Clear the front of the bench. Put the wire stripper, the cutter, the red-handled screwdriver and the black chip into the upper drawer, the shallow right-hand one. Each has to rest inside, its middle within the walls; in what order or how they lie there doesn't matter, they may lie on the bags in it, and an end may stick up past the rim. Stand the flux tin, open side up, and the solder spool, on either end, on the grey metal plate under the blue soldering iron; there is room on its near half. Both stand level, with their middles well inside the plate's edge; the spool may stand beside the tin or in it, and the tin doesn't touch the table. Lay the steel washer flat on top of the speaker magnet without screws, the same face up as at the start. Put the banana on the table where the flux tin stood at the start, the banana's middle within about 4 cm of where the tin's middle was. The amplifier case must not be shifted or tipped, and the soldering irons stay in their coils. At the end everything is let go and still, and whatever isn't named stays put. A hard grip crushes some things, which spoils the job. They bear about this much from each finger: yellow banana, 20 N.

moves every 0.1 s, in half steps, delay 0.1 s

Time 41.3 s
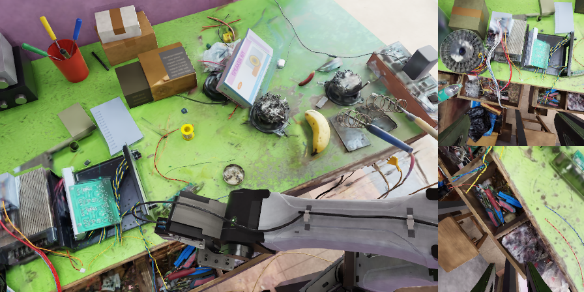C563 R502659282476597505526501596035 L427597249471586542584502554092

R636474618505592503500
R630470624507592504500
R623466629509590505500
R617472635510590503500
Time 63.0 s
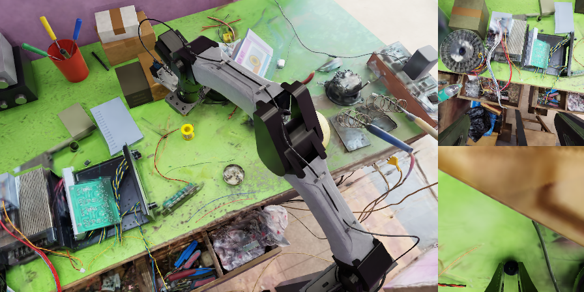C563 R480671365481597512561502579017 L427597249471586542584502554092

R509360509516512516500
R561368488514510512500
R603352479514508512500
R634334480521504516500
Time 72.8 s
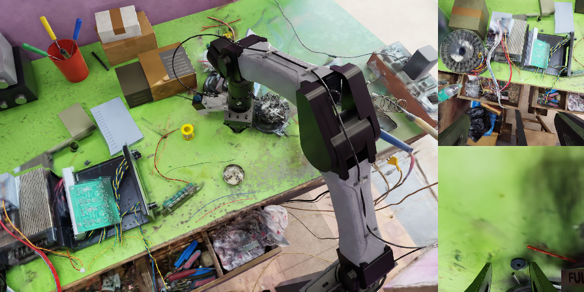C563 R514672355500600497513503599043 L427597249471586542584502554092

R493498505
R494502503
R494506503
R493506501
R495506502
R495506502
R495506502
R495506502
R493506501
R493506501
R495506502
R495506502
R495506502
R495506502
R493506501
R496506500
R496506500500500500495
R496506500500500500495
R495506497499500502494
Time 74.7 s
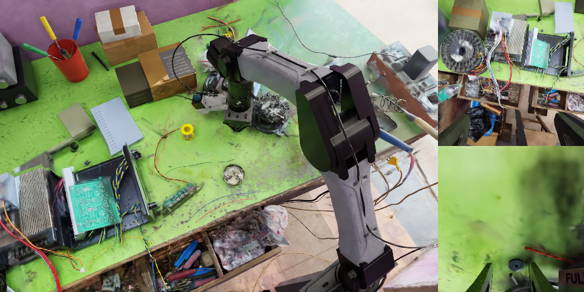C563 R514672355500600499513501599039 L427597249471586542584502554092

R496506495497500501494
R494506494497500501494
R497506494497500501494
R497506494497500501494
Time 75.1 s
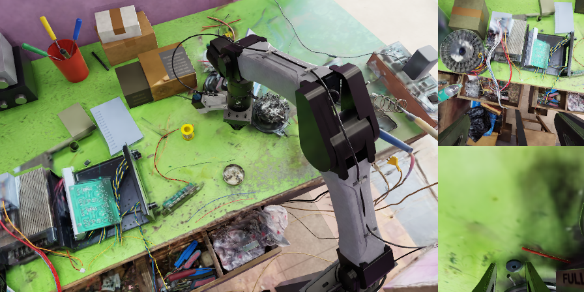C563 R514672356500600499513501599031 L427597249471586542584502554092

R497506494497500501494
R498504492497500501494
R499504493497500501494
R499506493496500500494
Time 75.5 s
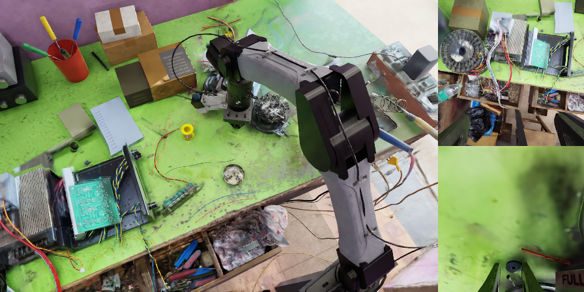C563 R513672356499600499513501599023 L427597249471586542584502554092

R499506493496500498494
R499504493496500498494
R499504493496500498494
R501504494498500499494
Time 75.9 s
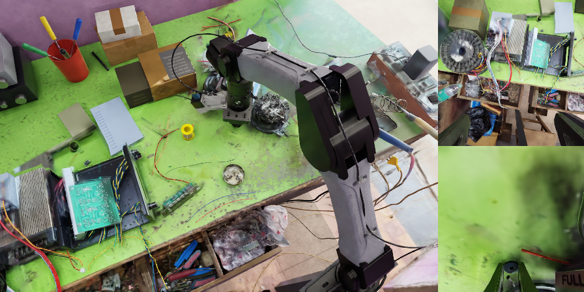C563 R513672356499600499513501599017 L427597249471586542584502554092

R501504494498500499495
R499504493496500498495
R501504494496500498507
R501504494
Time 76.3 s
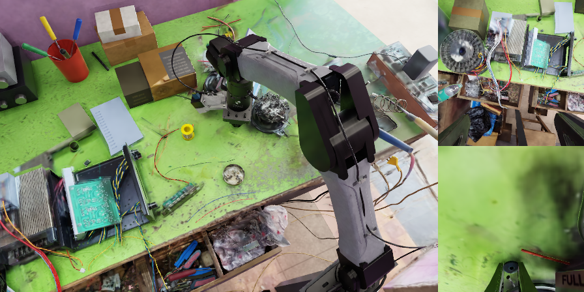C563 R513672356499600499513501599017 L427597249471586542584502554092

R499504493
R501504494
R501504494
R501504494
R501504494
R501504494
R501504494
R501504494
R501504494
R501506494
R501504494
R479490500501498503500
R457476508506494506500
R457472508506494506500
R462468507506496506500
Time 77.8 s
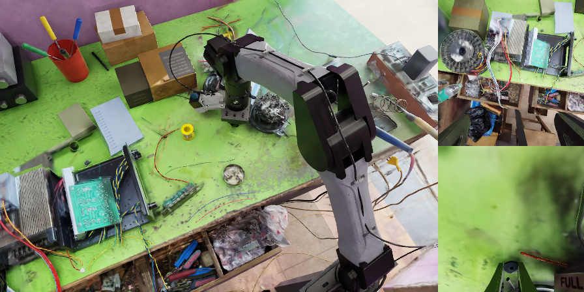C563 R510672356500600500511500599017 L427597249471586542584502554092

R477430508510500508500
R483390514514500512500
R493346521517502514500
R499314527521504516500
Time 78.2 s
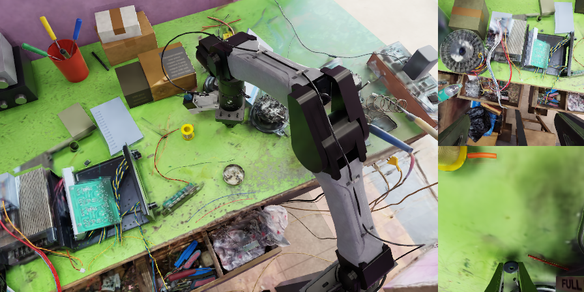C563 R509668354501600497511503599017 L427597249471586542584502554092

R509304533525508516500
R520308534527510517500
R551334540526524519500
R578360545524536518500
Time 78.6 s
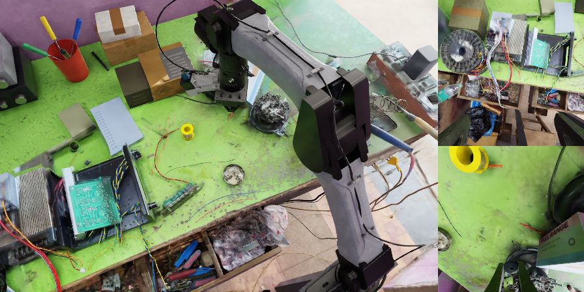C563 R511650357499600500514501599017 L427597249471586542584502554092

R618400542516554513500
R645428539508566511500
R663440539508576511500
R668446542509580512500
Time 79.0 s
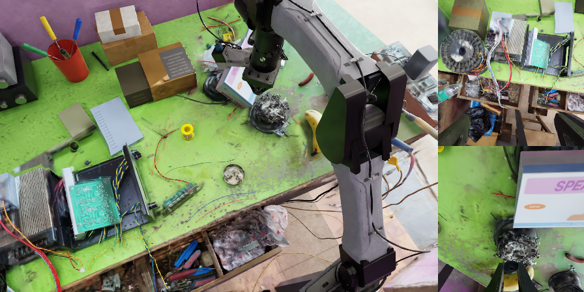C563 R532646364497600499544502590017 L427597249471586542584502554092

R664446558516580513500
R658446573523578513500
R657446575526576512500
R657452575525574509500
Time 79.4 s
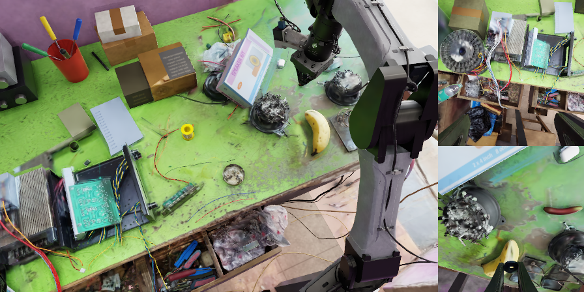C563 R560645373493600505578502563017 L427597249471586542584502554092

R651466565521570507500
R645472557519566506500
R607474529517548502500
R576472507515532501500
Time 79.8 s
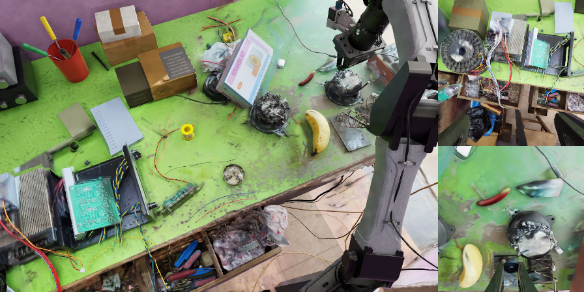C563 R584648382494599512595502532017 L427597249471586542584502554092

R541486500514516499500
R522496494512508500500
R511488492510504499500
R512474495507502499500
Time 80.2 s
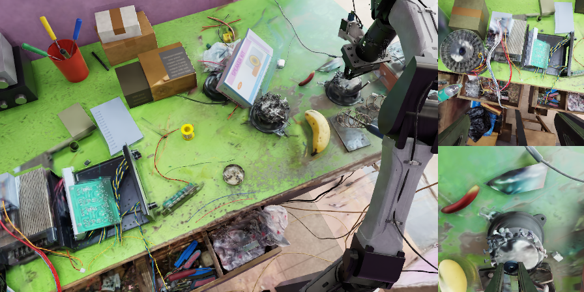C563 R587660381494599509596503527017 L427597249471586542584502554092

R512450502511502497500
R512448502513502498500
R512448502513502498500
R512448502513502498500
R512448502513502498500
R512448502513502498500
R512448502513502498500
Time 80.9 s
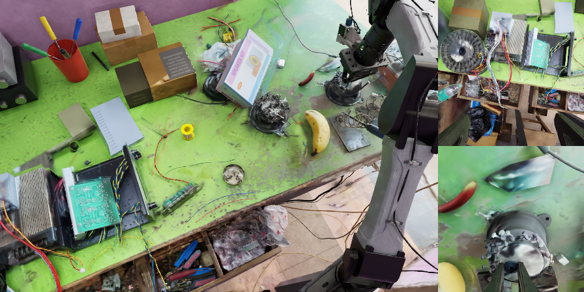C563 R587660381494599509596503527017 L427597249471586542584502554092

R511452504511502497500
R507462504508502498500
R503482504
R501494503
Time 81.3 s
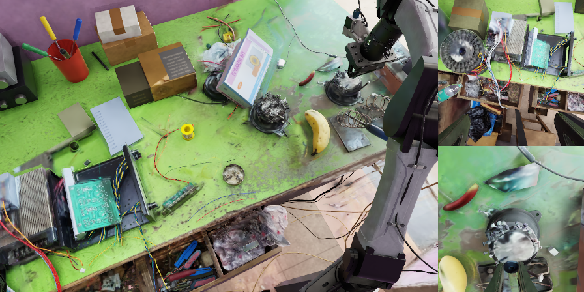C563 R589654381495599514597501526017 L427597249471586542584502554092

R501498503
R501498503
R503496504
R501498503
hold
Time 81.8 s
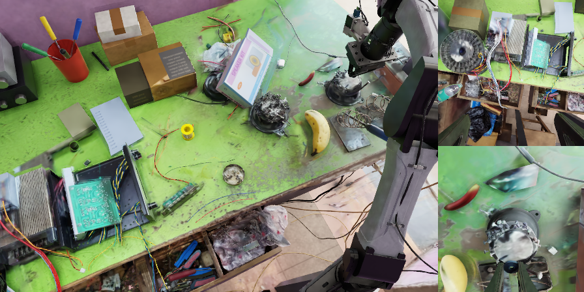C563 R589653382495599514597501526017 L427597249471586542584502554092

R502506501
R502506501
R500504500
R500504500
R504510502503500499500
R504514505505500498500
R502518501504500500500
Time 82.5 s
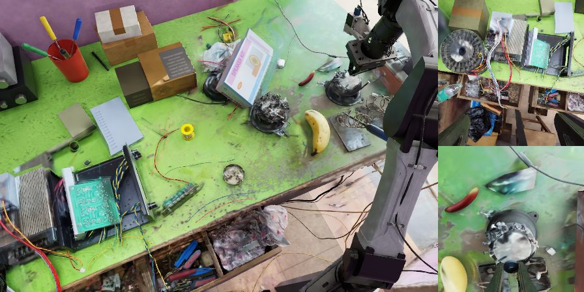C563 R589653384496598517597500525017 L427597249471586542584502554092

R501516489502500501500
R501524487497500501500
R501534485493500501500
R501526487493500501500
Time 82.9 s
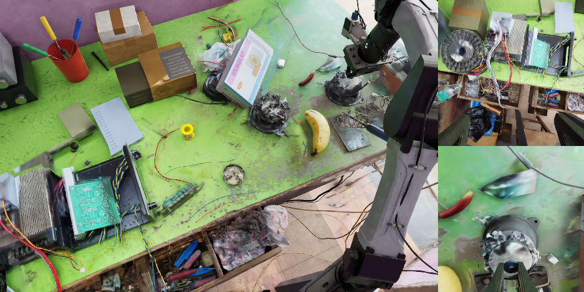C563 R589657383495599517597500525017 L427597249471586542584502554092

R501522489495500502500
R501522489495500502500
R501522489495500502500
R501522489495500502500
R501522489495500502500
R501518489
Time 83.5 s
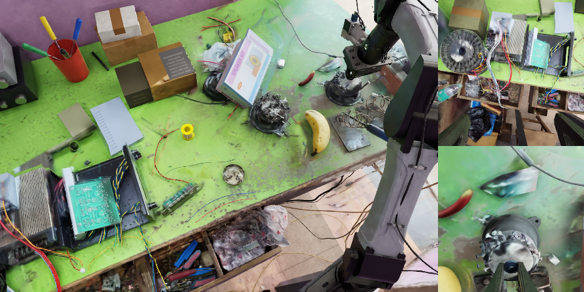C563 R589659382495599516597501525017 L427597249471586542584502554092

R499514493
R499508497
R498504499
hold
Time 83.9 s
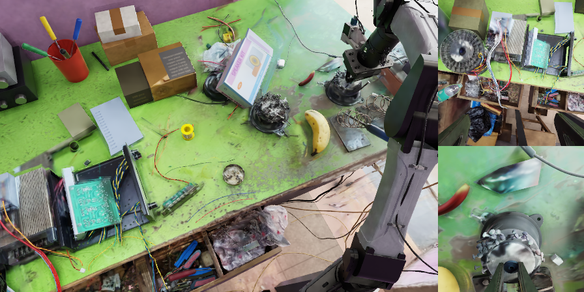C563 R589660382495599515597501525017 L427597249471586542584502554092

hold
R498502499498498499516
R498502499500498500516
R497502501500498500510
hold
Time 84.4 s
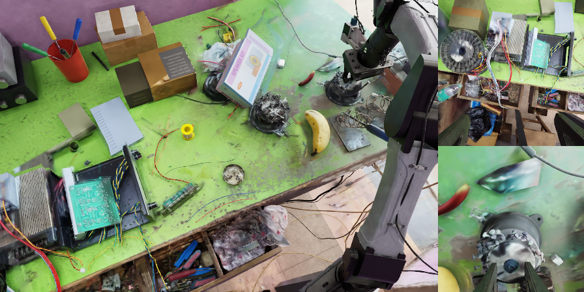C563 R589660382495599515597501525032 L427597249471586542584502554092

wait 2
R501470510505500498500
R502436522510500499500
R487416523511498497500
R474412527513496498500
R438434496507496499500
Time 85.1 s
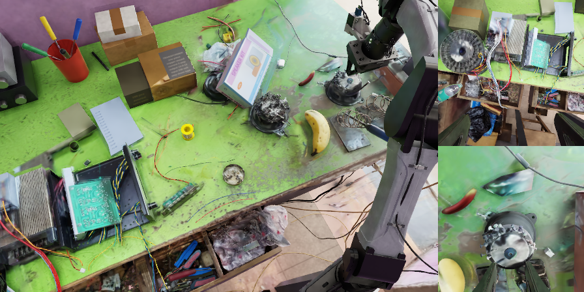C563 R589650383495598517597500526033 L427597249471586542584502554092

R403448477506498501500
R363456463
R343440466510504503500
R333420479517508502500
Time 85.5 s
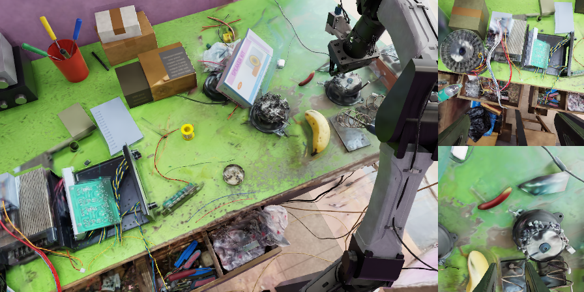C563 R570648378494599515595502531033 L427597249471586542584502554092

R331414487520512504500
R335448480511514504500
R338476475504516502500
R341484465502518501500
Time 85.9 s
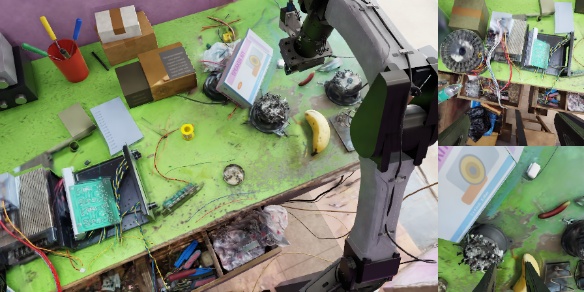C563 R540643374492598517595502532033 L427597249471586542584502554092

R341492461504518502500
R351524439496520498500
R362546422493520496500
R358534426500518500500
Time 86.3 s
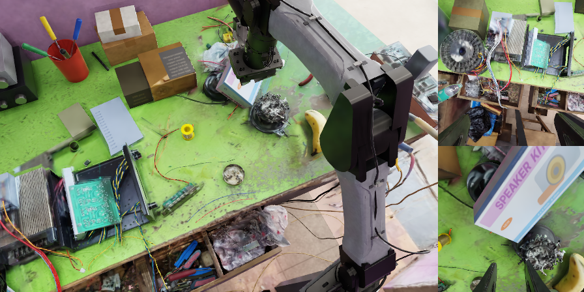C563 R513644363492598516595502531033 L427597249471586542584502554092

R353520435505518503500
R357516440508512502500
R363516443508508502500
R395512458506504501500
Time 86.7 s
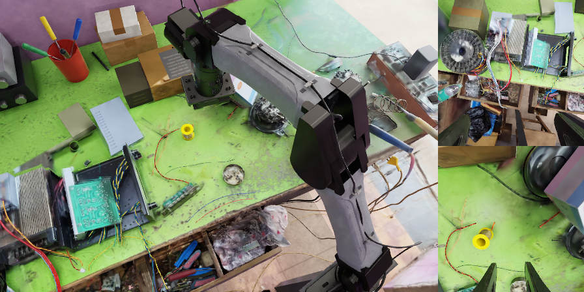C563 R489649350492598516595502531033 L427597249471586542584502554092

R422506471506502501500
R474512490502506496500
R513520505498510492500
R519514511499510493500
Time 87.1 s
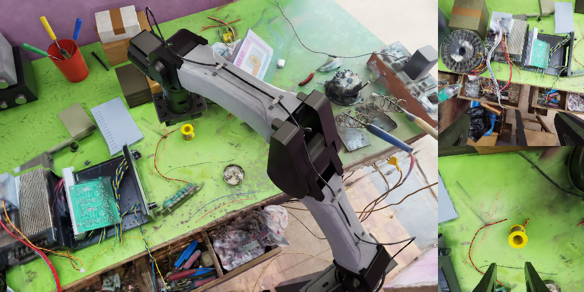C563 R480652345492598516595502533033 L427597249471586542584502554092

R518512510499508493500
R514510508501508494500
R511510506501506494500
R511510506501506494500
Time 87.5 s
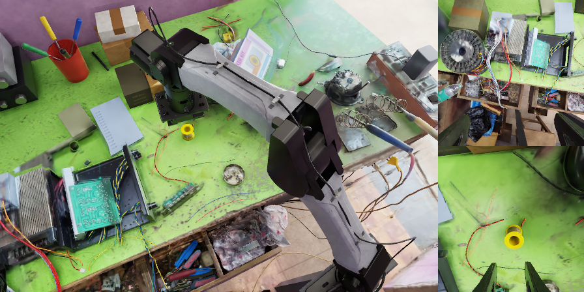C563 R481652346493598516595502531033 L427597249471586542584502554092

R509510505500506496500
R507508504500504496500
R505506503
R505502503
